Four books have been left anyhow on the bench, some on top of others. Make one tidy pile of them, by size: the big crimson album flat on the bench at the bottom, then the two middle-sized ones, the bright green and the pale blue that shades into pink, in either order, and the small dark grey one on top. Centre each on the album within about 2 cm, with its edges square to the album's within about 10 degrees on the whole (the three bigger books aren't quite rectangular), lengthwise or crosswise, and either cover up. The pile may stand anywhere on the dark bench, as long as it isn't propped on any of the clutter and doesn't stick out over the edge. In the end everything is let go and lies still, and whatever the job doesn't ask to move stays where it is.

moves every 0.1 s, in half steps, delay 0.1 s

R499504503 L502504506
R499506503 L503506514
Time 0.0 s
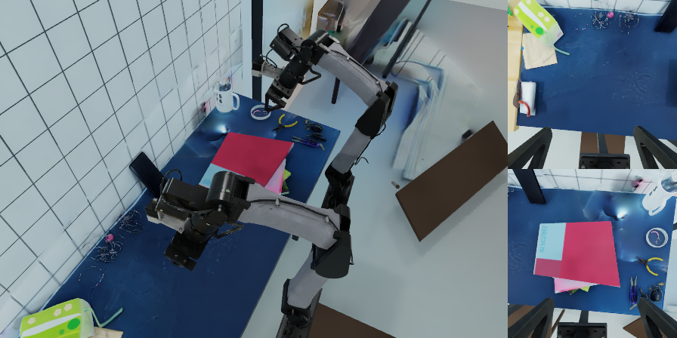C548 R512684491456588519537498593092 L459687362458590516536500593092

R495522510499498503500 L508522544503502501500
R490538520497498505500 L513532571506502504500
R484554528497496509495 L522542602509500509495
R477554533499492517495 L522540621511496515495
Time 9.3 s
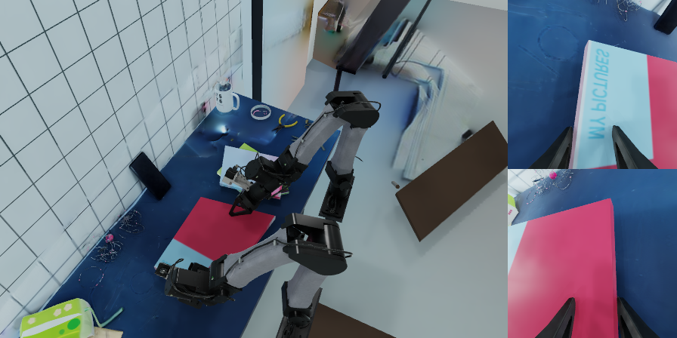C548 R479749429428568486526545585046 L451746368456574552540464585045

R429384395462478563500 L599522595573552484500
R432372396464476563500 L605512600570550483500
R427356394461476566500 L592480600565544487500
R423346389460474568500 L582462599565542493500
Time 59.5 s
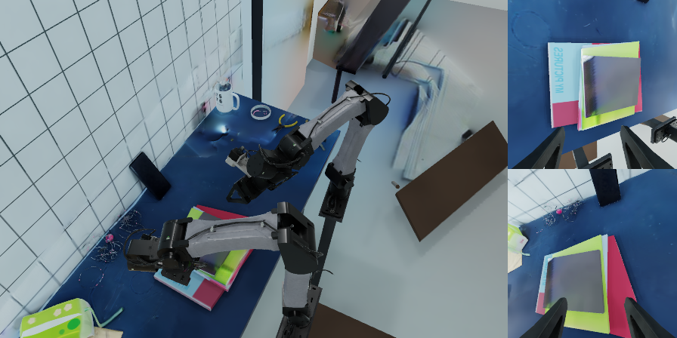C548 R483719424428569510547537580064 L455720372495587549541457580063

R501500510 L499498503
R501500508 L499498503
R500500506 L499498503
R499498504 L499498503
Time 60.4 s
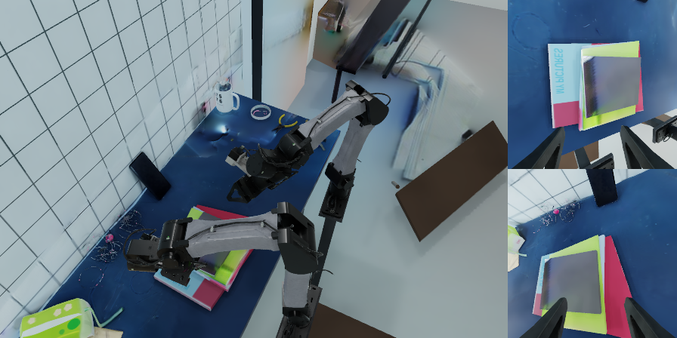C548 R483719425429570511548535581064 L455719372495587549543458580063

hold
hold
hold
hold
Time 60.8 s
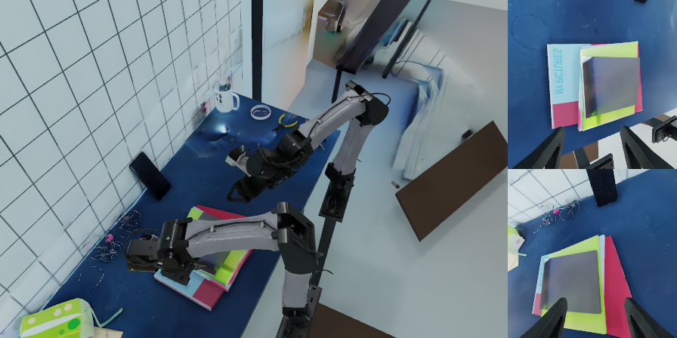C548 R483719425429570511547535581064 L455719372495587550543457579063

hold
hold
hold
hold
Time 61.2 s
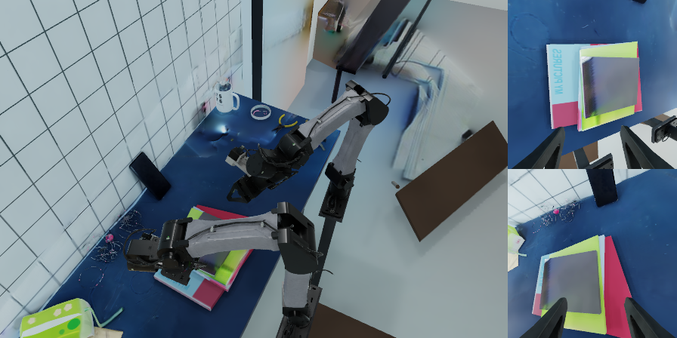C548 R483719425429570511547535581064 L455719372495587550543457579063

hold
hold
hold
hold
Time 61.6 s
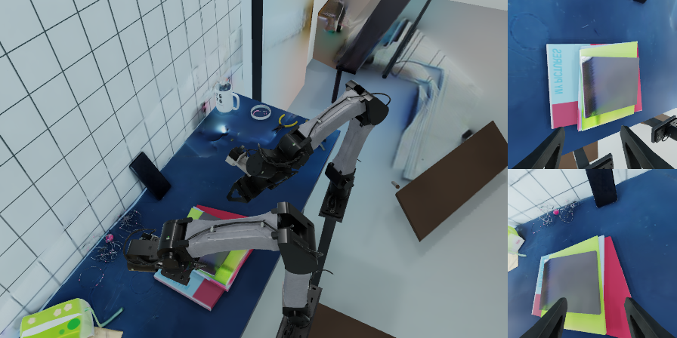C548 R483719425429569512548535581064 L455719372495587550543457579063

done
